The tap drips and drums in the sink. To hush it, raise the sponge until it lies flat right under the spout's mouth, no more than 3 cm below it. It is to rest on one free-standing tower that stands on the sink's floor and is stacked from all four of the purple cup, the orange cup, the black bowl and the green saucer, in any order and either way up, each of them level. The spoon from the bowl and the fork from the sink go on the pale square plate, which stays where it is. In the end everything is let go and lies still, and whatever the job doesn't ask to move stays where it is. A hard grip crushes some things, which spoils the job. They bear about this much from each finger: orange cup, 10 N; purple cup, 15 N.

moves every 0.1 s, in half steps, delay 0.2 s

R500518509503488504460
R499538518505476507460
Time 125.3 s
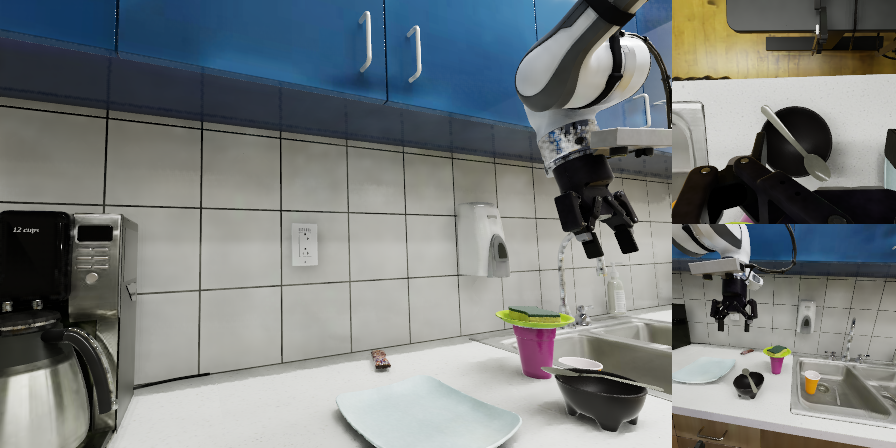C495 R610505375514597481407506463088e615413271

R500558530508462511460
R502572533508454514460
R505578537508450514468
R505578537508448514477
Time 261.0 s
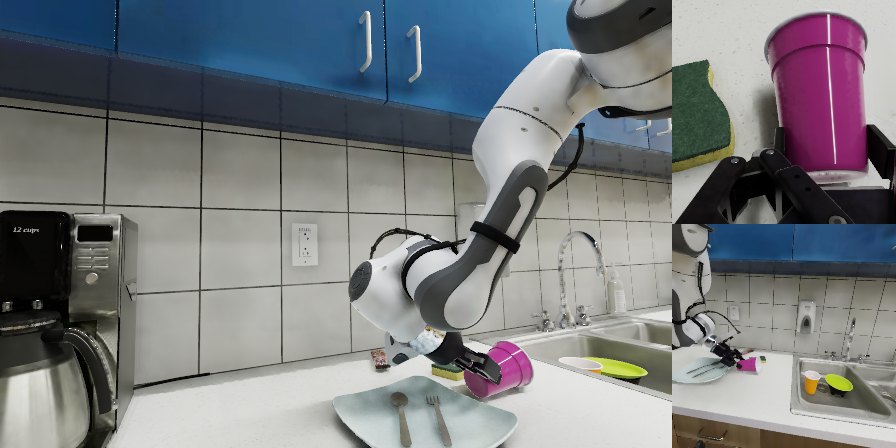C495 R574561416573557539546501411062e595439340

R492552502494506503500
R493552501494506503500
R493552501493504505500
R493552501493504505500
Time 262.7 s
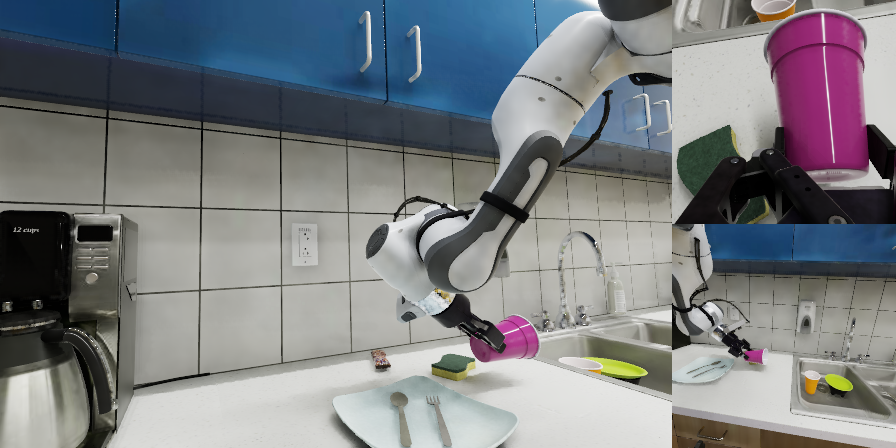C495 R584546425570562535532517407062e602431333

R546488512513524521500
R557482517517526523500
R563482523520530525500e517480473
R547484514516524520500
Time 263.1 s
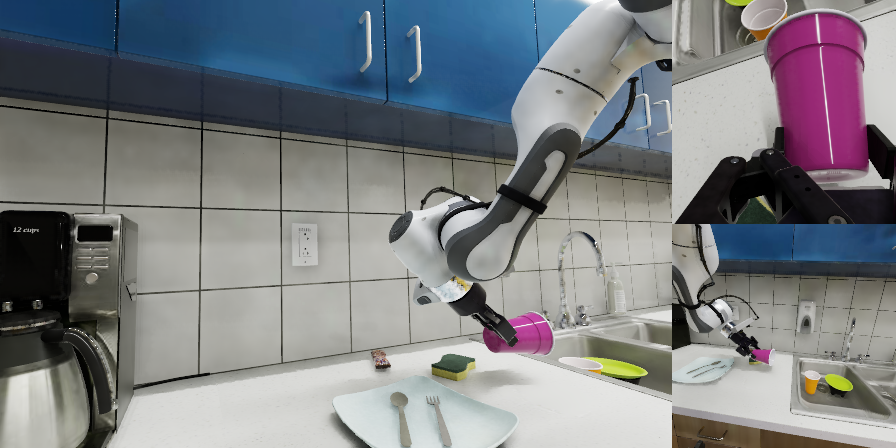C495 R592545429567566533520528406062e606428330

R556482519517526523500
R560482524520528525500
R547486514514524519500
R557488520517526523500
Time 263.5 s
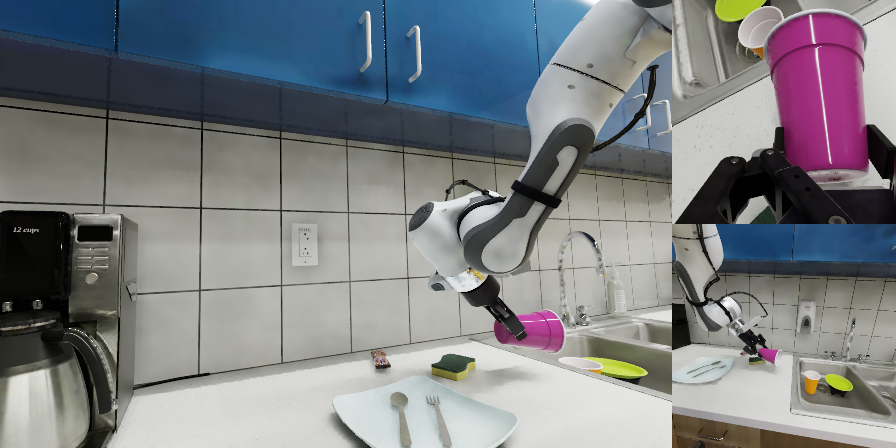C495 R600542434563570533505539408062e608427328

R561490527520530527500
R546492521515524522500
R555492528517526523500
R559490535520528527500
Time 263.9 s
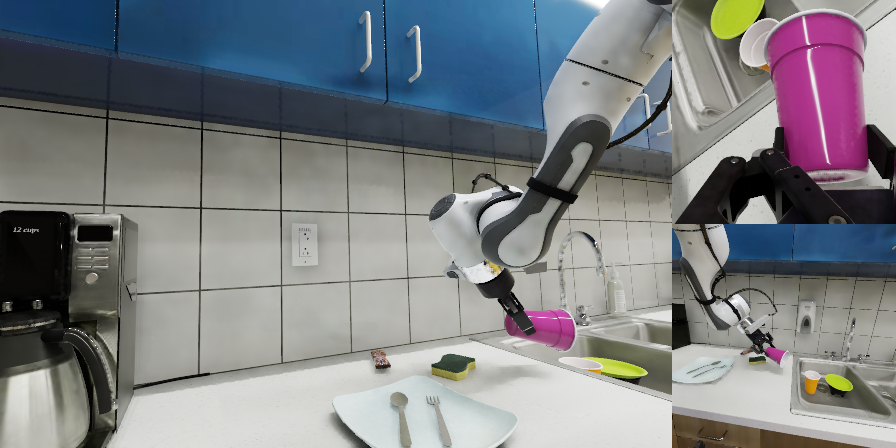C495 R608541437560573533492547412062e611426326

R544492529515524522500
R553492536517526523500
R559494542520530525500
R545498534515524522500
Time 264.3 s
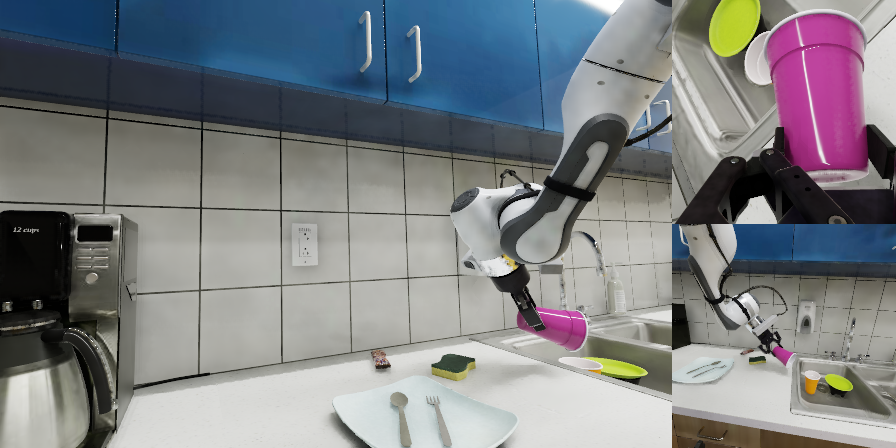C495 R617540441556576534477553419062e614425326

R554500539517526523500
R559504546520528527500
R544508540515522522500
R553512545518526526500
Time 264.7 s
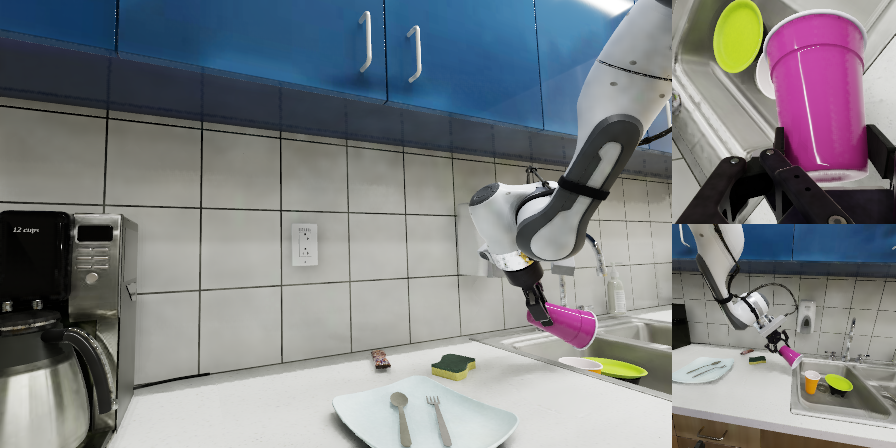C495 R626538446552578535460559430062e618426326

R559514551520528529500
R545514543514524524500
R555512549516526525500
R561514554520528527500
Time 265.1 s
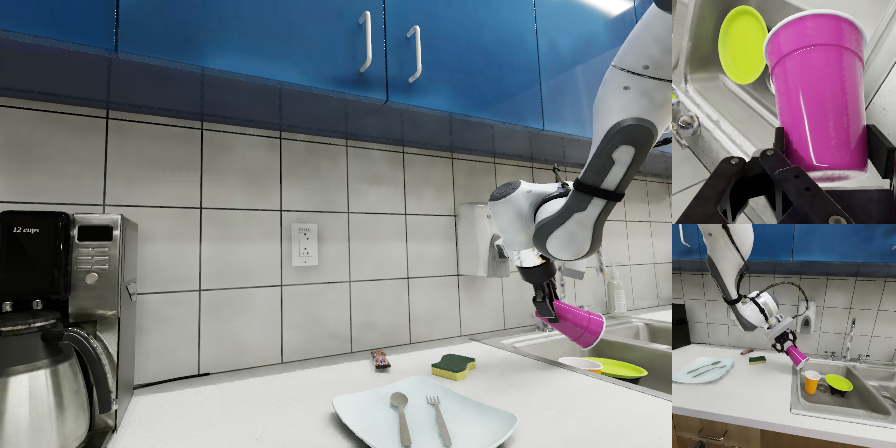C495 R635537451548579538446560441062e622427326

R546512548517522523500
R556516551518524526500
R563516555521528528500
R549516548515524522500e524530531
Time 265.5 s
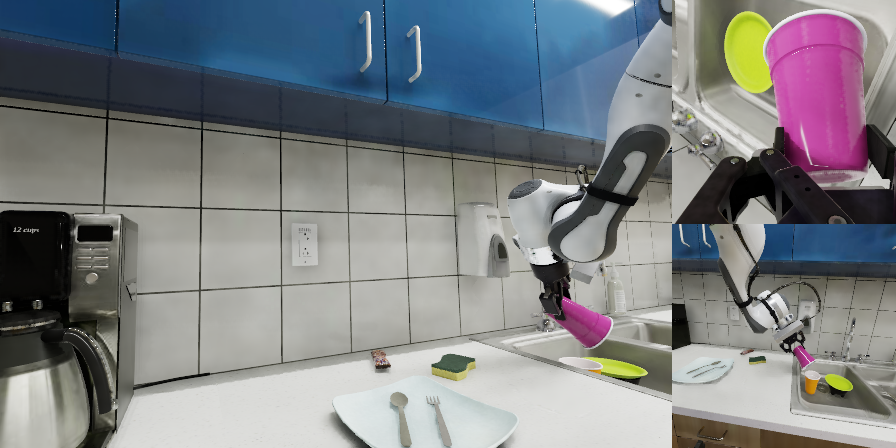C495 R642537455544580540436560452062e625429328

R558518552519526524500e528536536
R562520557521528528500
R545518550515522522500
R554522555517524523500
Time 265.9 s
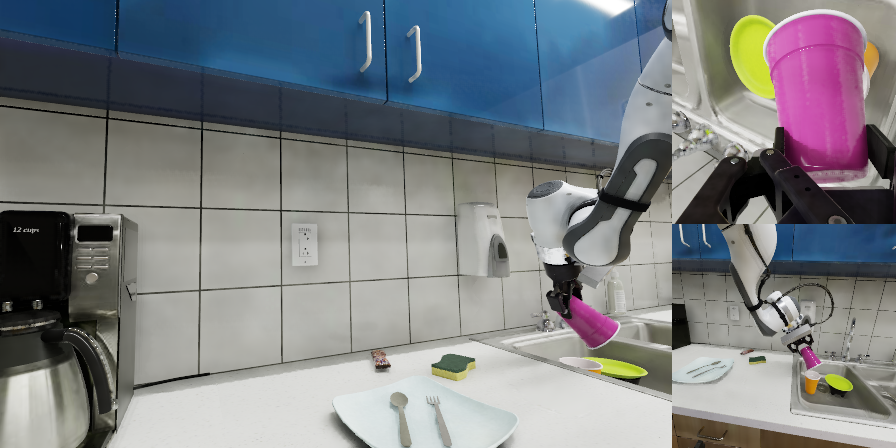C495 R651538460541580543424556466062e629431330

R563524560520528527500
R550522550517522523500
R561526554519524524500
R568530558522528526500
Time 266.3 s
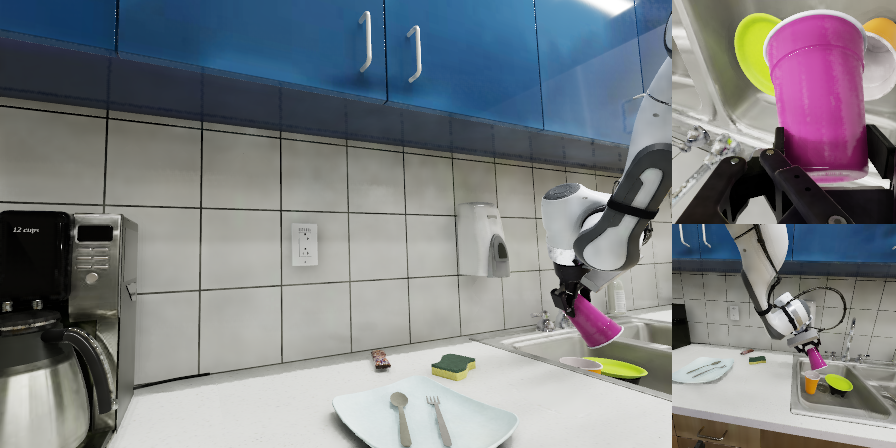C495 R659539465537580547416550481062e632435333

R554526550518522521500
R561530554519524524500
R567534557521528528500
R554530550518522521500
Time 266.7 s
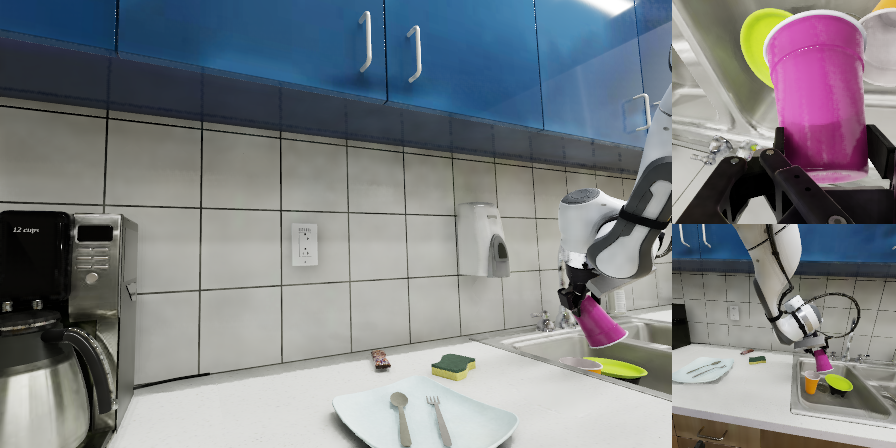C495 R667540470535579551410542496062e637440336

R563534555520524522500
R568538558522528526500
R556532551518522521500
R566536555520524522500
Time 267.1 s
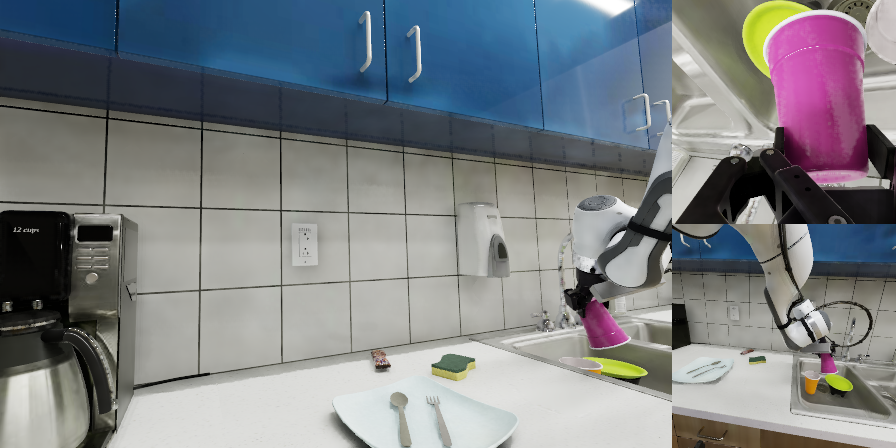C495 R676543476532577555406531512062e641446339

R573538558522528526500
R559532551518524521500
R566536555521526523500
R568538555521526523500
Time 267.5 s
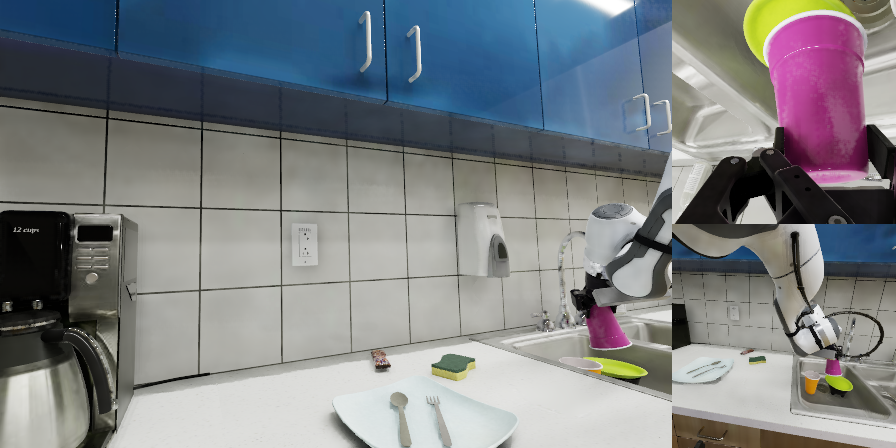C495 R683545480531575558405520524062e645452342

R560534549519522520500
R550546541514518517500
R539554533511514513500
R532558529509512509500e504572530
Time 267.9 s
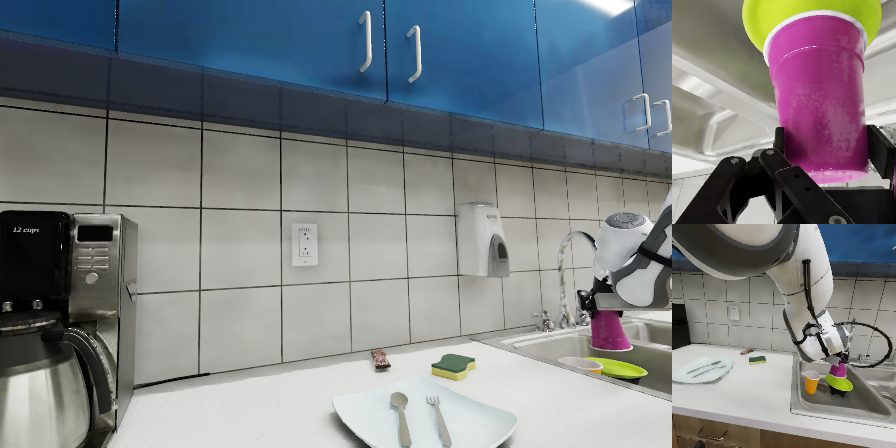C495 R691549486530572562407507536062e648461345

R527556526507510508500e501566528
R521546523504508505500
R514540519503504504500
R511536517
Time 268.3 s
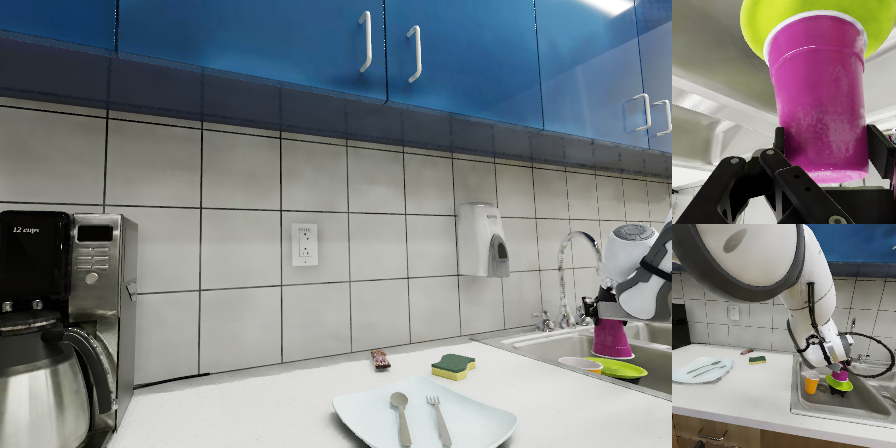C495 R695555487529571564409502540062e649467347

R511536513
R512536511
R510538510
R510536510
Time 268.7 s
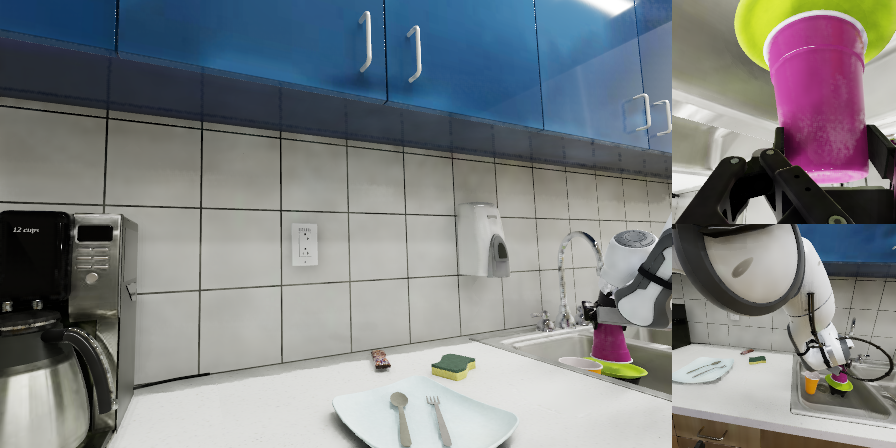C495 R695557488529571564409501541062e649470349

R510530510
R510526510
R510520510
R510518508
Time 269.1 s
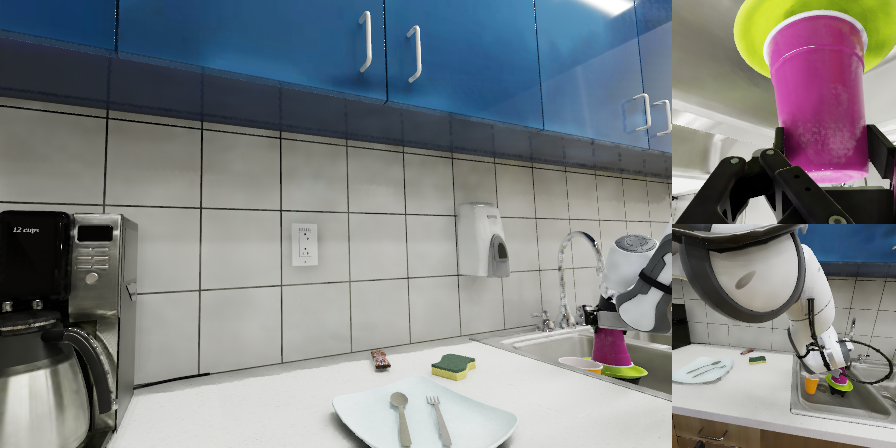C495 R695559488529571564408501540062e649472349

R510518508
R510520508
R508518507
R506514506
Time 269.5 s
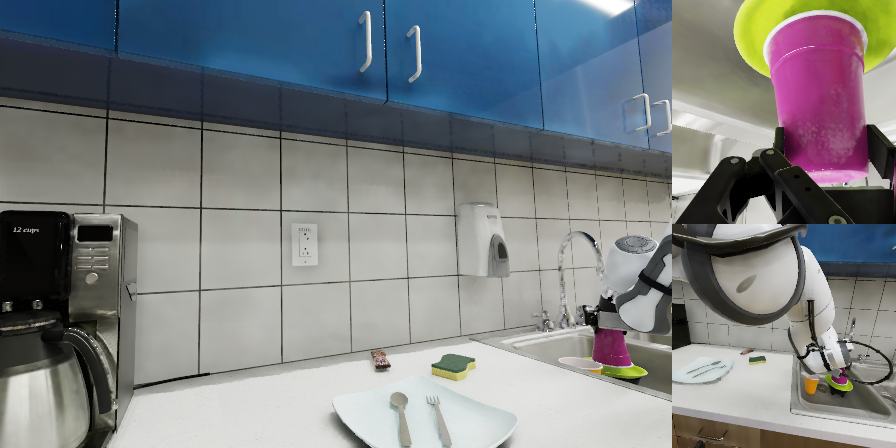C495 R695560489529571564409500541062e649473349

R504508505
R504502502
hold
R502498496
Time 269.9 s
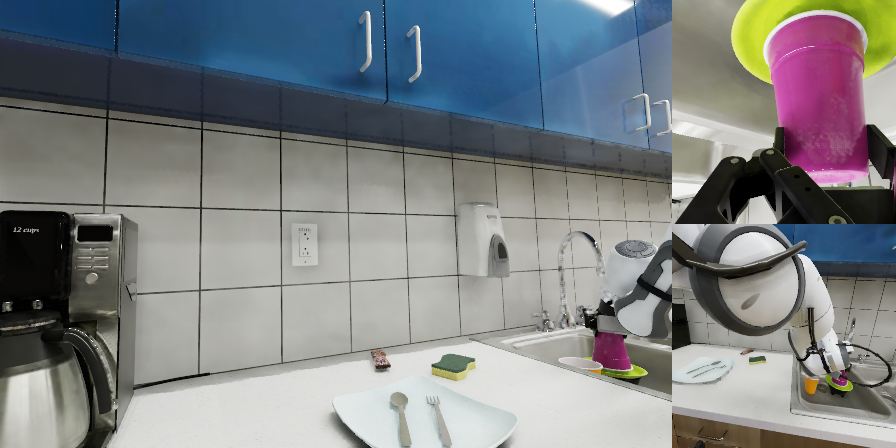C495 R696562490529571564409500541062e649475350

R500498496
R500500496
R497500496
R497498496
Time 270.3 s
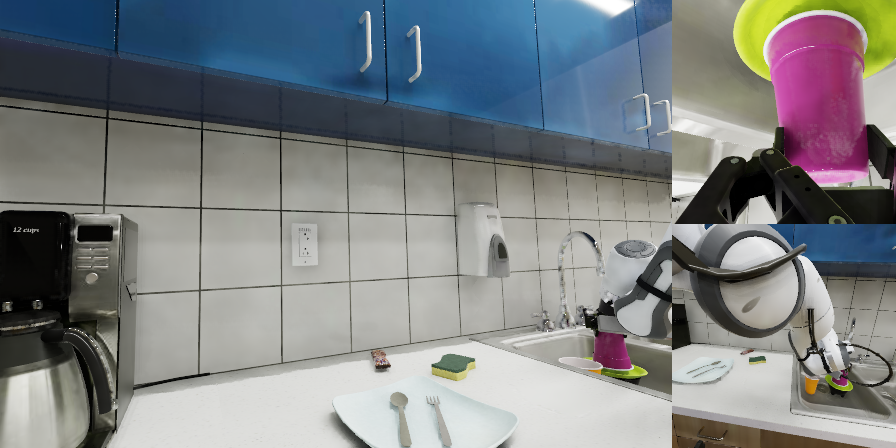C495 R696562490530571564409501541062e649475350

R497498496
R497498496
R499498497
R499498497
R499498497
R497498496
R497498496
R497500496
R497500496
R497502496
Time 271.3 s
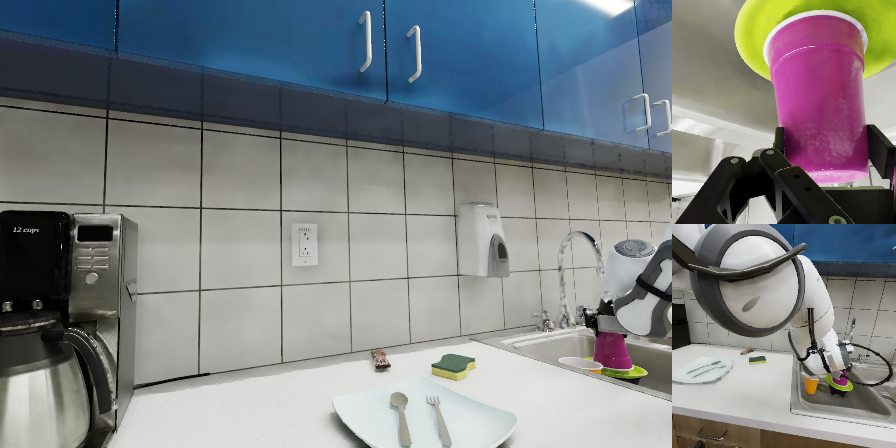C495 R696562490530571564409501541062e649475350

R497502496
R498508504498500504500
R498514508494500506500
R499518511494500506500
R503522511
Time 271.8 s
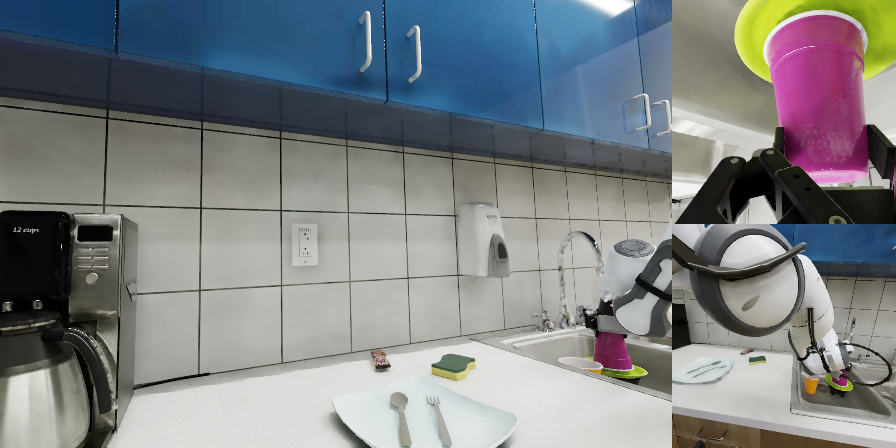C495 R695562490529572562409501542062e649475350

R509518512
R514516512
R516512513
R515508515
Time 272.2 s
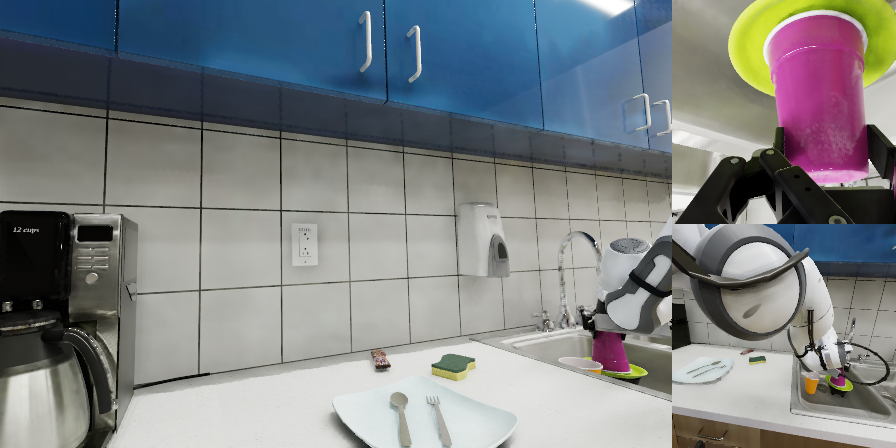C495 R694564489528575560409500541062e650475350

R515506515
R514504517
R511500513
R509500509
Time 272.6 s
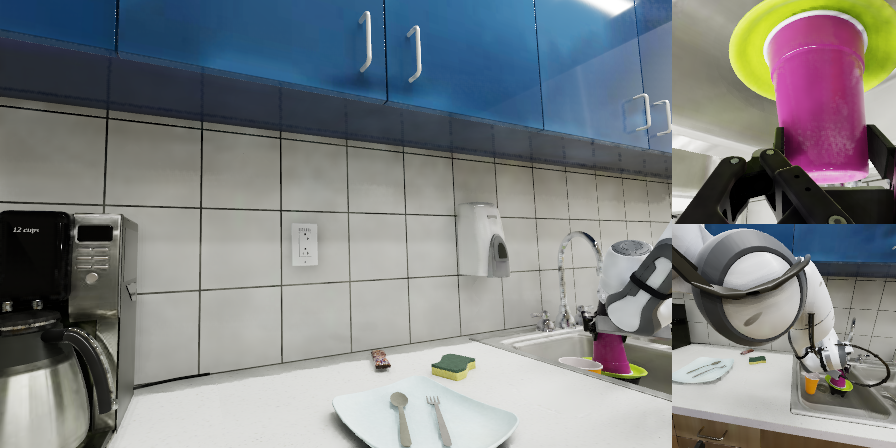C495 R695565490527575561409500541062e650477350

R503500506
hold
R498500499500500500522
R496500498499500502522
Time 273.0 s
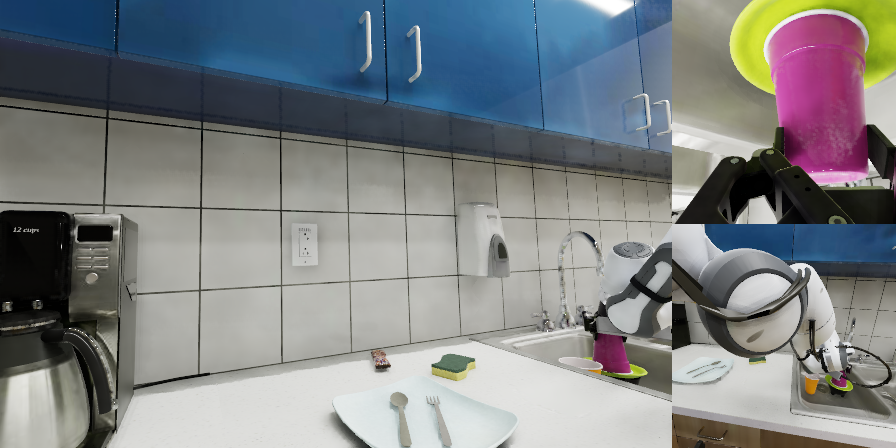C495 R696565491528574562409500542062e651479350

R496500498499500502520
R496496498500500500511
R499494497
R499494497
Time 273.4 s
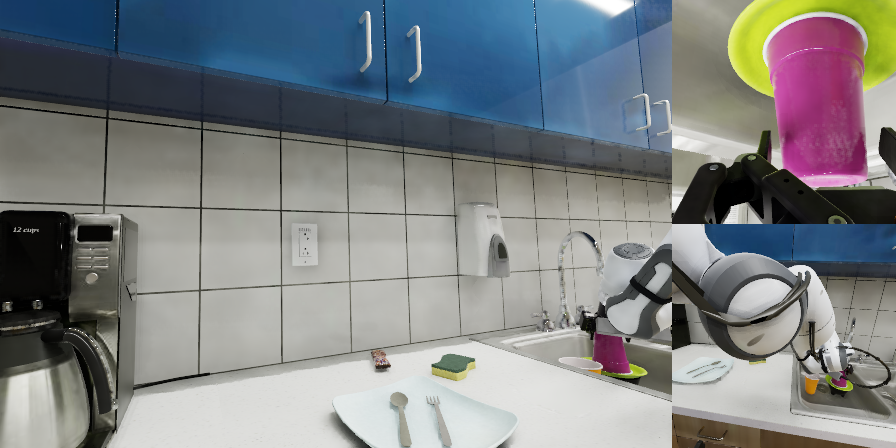C495 R696566491527574562409499541082e651480350

R499494497
R499494497
R499494497
R499494497
R499496497
hold
R497494489
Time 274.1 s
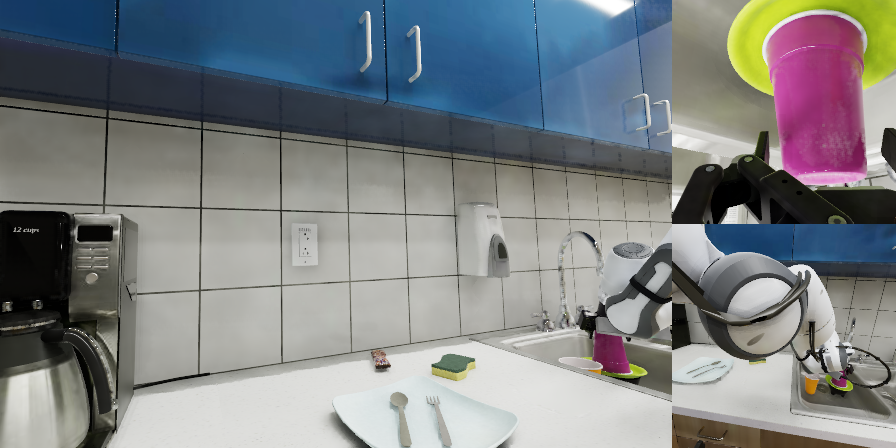C495 R696565492528573562409499541084e651480350

R492488482
R488480475
R486474472
R482466463
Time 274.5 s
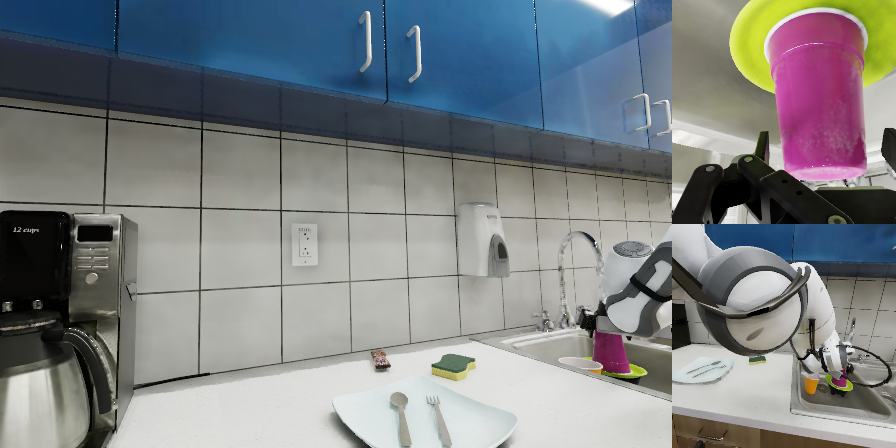C495 R696564491528573562409500541084e651478350

R476458453
R470446438
R464434425
R459450421491490504500
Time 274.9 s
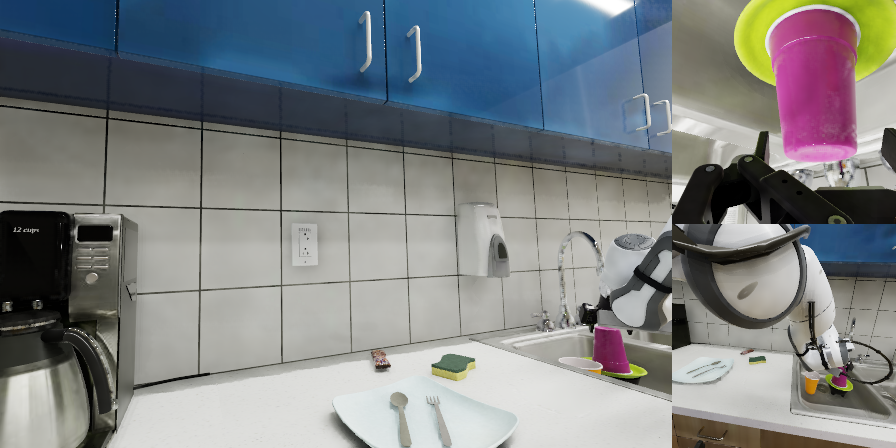C495 R694558487528573563409500541084e650469348

R454470422481480506500
R453500428474468506500
R454520438469460506500
R457532449468454508500
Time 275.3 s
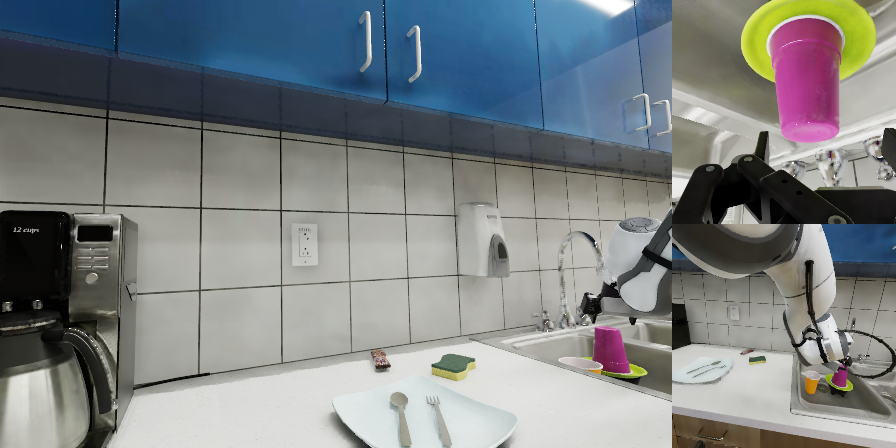C495 R690552480525576561407501537084e650459343

R457534458470452509500
R457536467476450510500
R458538472481448510500
R460542473490446510500
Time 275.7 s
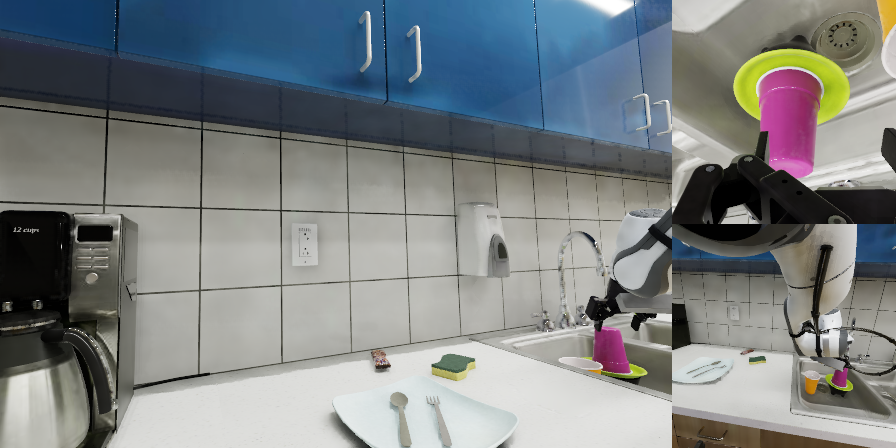C495 R684556470510587549401504513084e659457334

R462542474498446512500
R464538474508448514500
R466536474515450515500
R470530476524452515500
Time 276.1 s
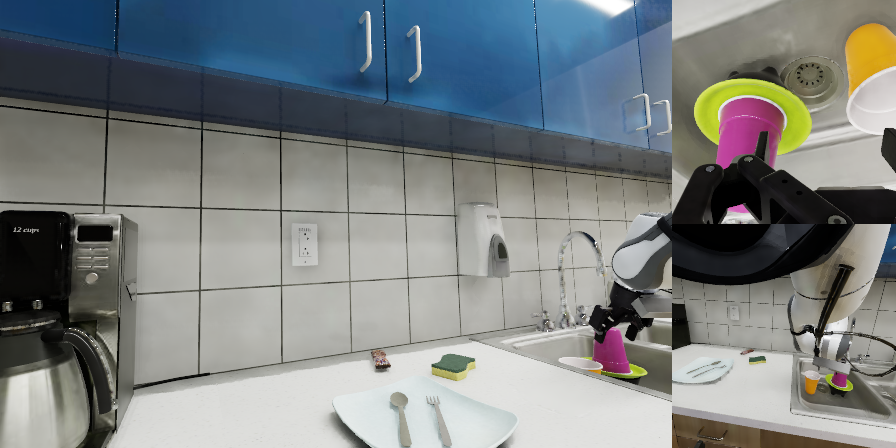C495 R677563465495589544401501486084e667462329

R470526479530454516500
R482512492528468515500
R485506499529474514500
R487502502529476514500e541562459
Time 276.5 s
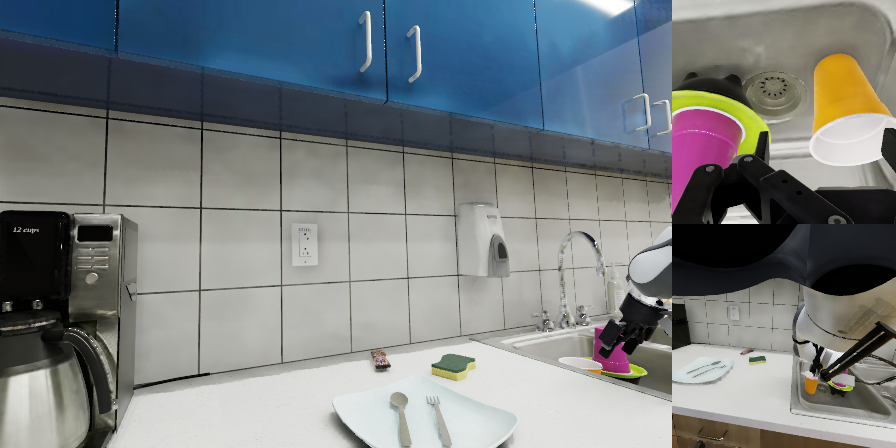C495 R672569459479586547407497463084e675469323

R485500503528478511500
R493496505524484511500
R497494505522486510500
R500492504522488510500
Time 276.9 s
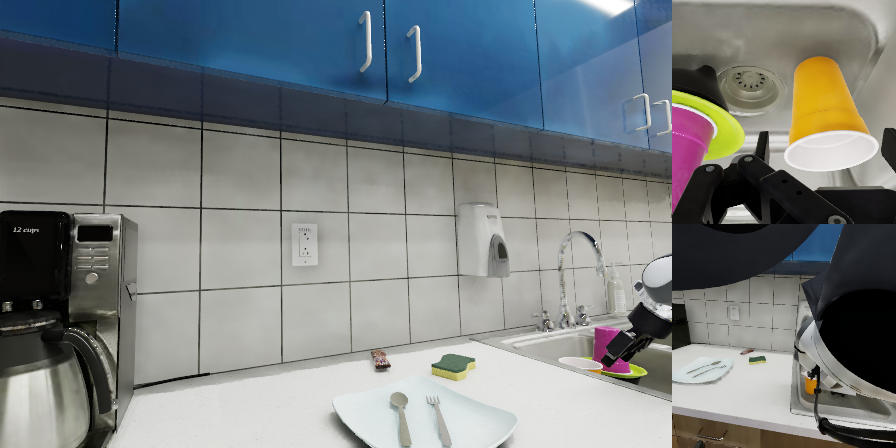C495 R669572457469580551413497452084e680476318

R501492503522488510500
R502494501522488510500
R502494501520488509500
R505492503516492509500
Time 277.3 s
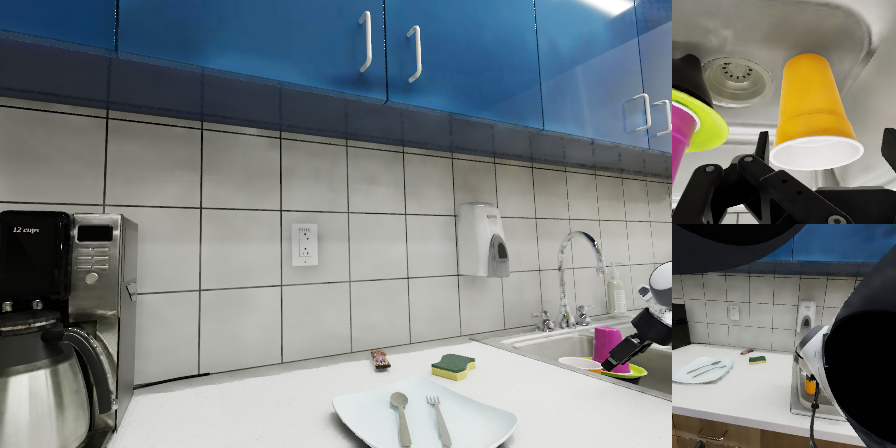C495 R667573457464576553416498446084e683481315

R509490505512496507500
R512486507509500505500
R514484508507500504500
R516484509505502503500
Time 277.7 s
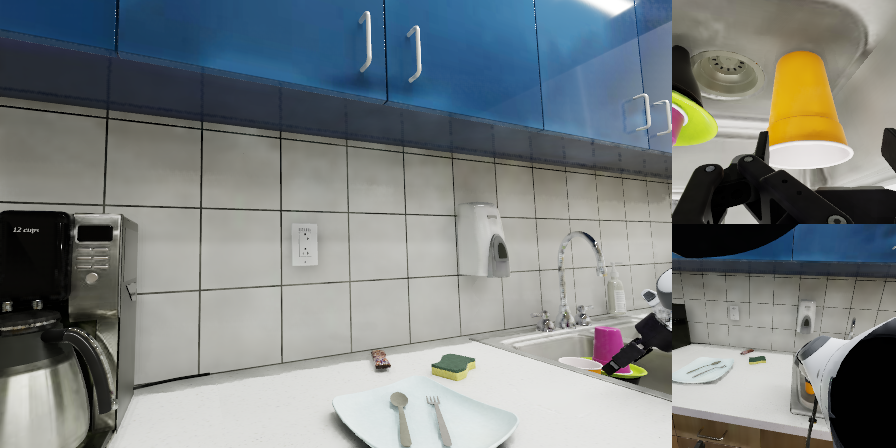C495 R666574456460573555419500442084e685486312

R517486507505502503500
R516490504
R514496503
R507500504
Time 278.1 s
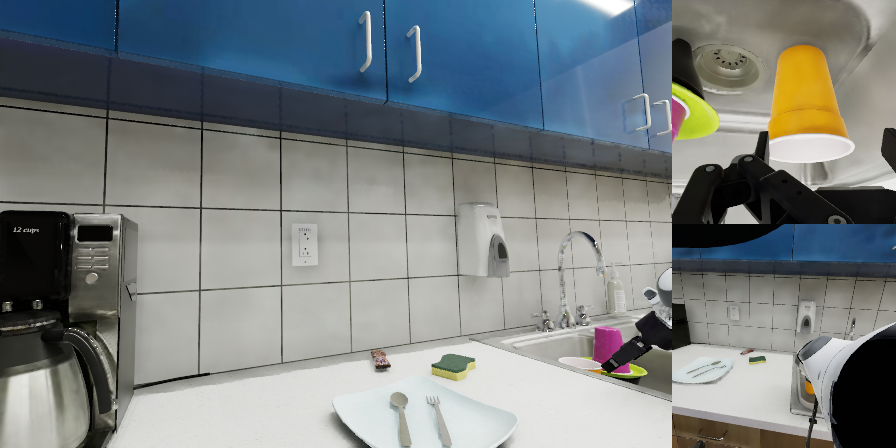C495 R667572456459572557419500442084e685486311

R503502504
R499502506
R500500504
R500500504
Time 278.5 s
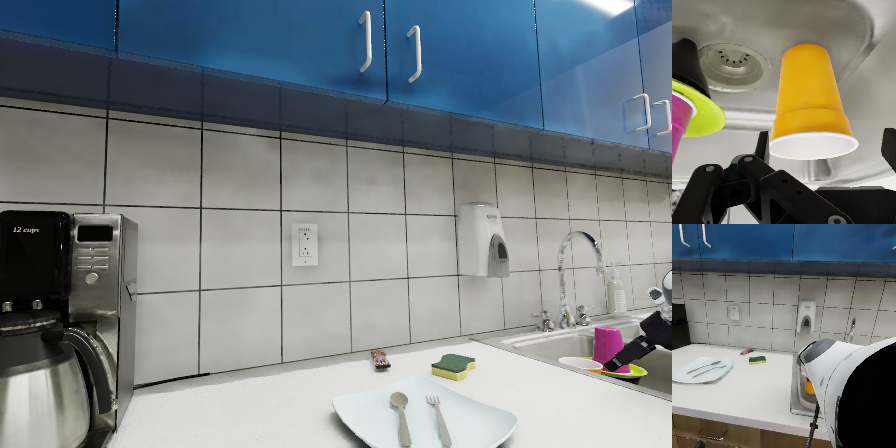C495 R668572456459570558418500442084e685487310

hold
hold
hold
hold
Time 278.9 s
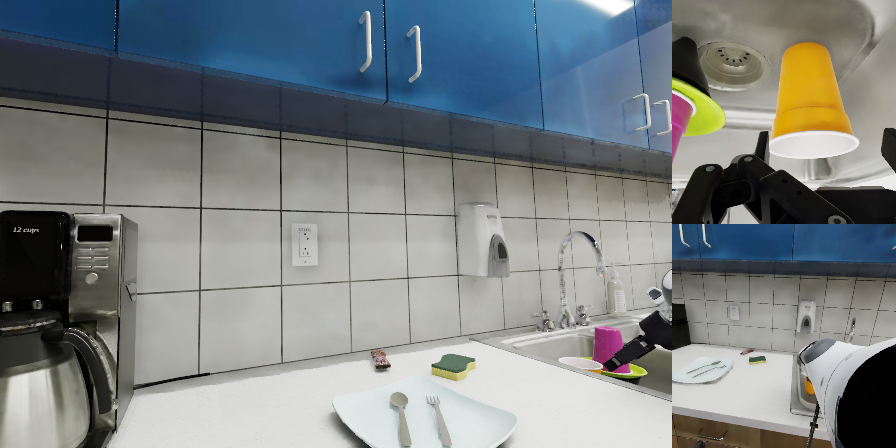C495 R668572457459570558419500442084e685488311

hold
R504502497
R504502497
R496514507
R488528518
R477544533
R470554545
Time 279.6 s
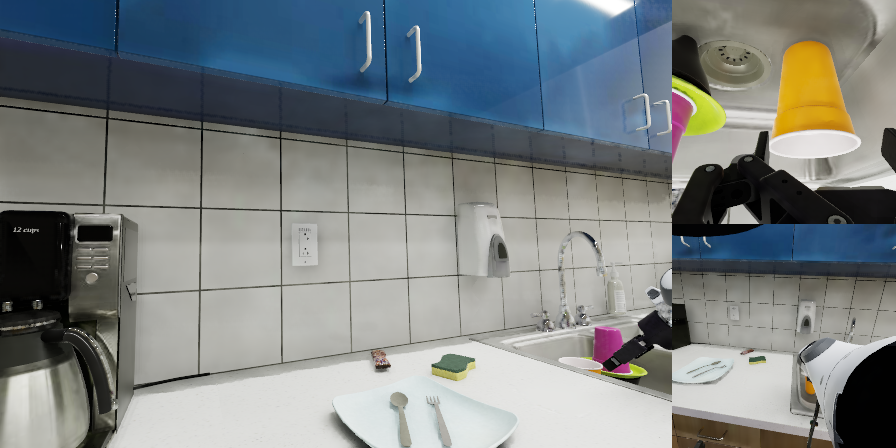C495 R667572457459571558419500442084e685488312

R478544540
R482542540
R489536537
R492534535
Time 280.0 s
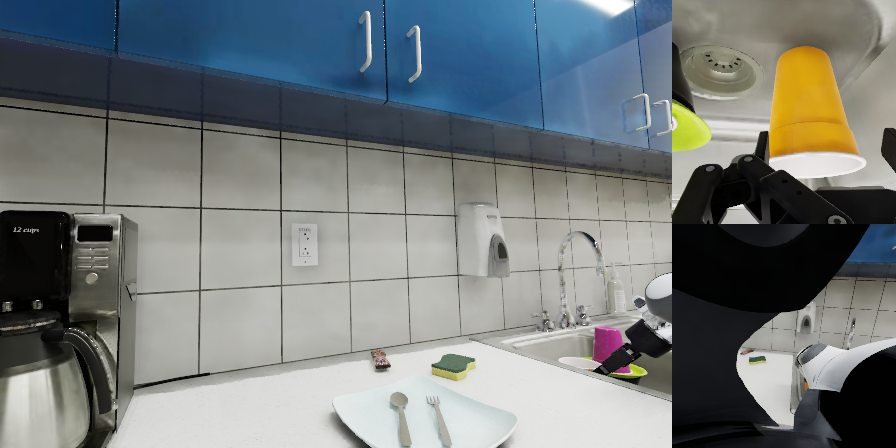C495 R662579462458572555420499441084e682492318

R496524528e485514528
R495522525e485510528
R496520523
R496518520
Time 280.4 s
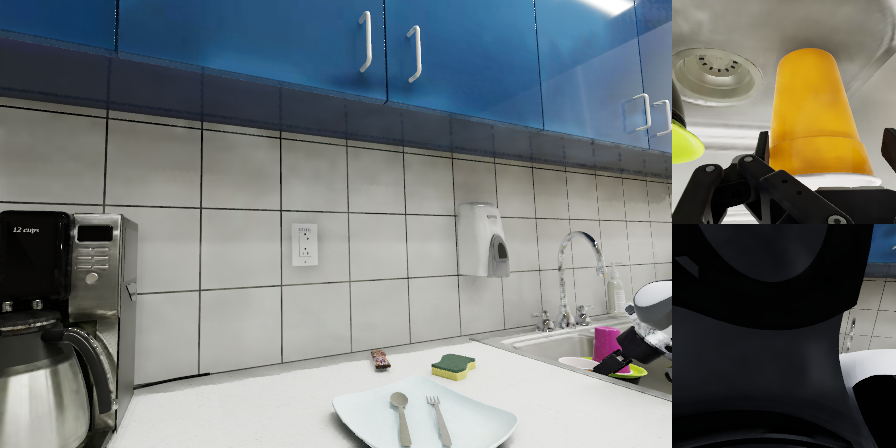C495 R661583465458572556419498441084e680494322

R499514515
R499514515
R499516515
R498518517
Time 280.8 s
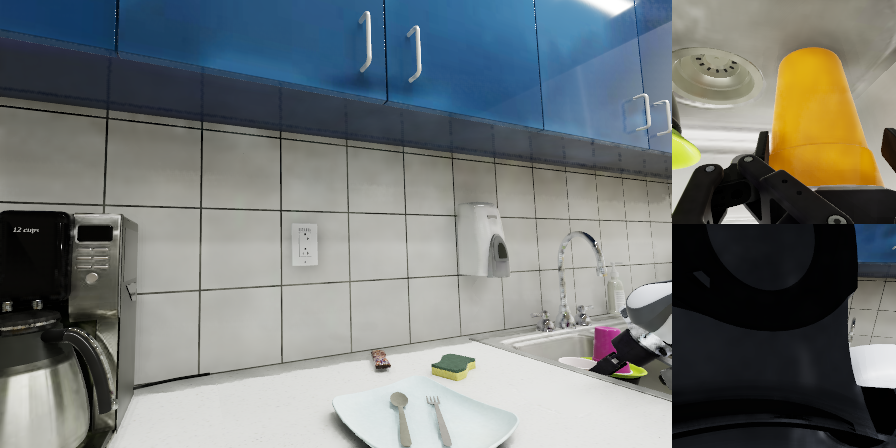C495 R660585467458572556419499441084e679495325

R496520516e487506520
R497516514e489504517
R499512511
R503506506
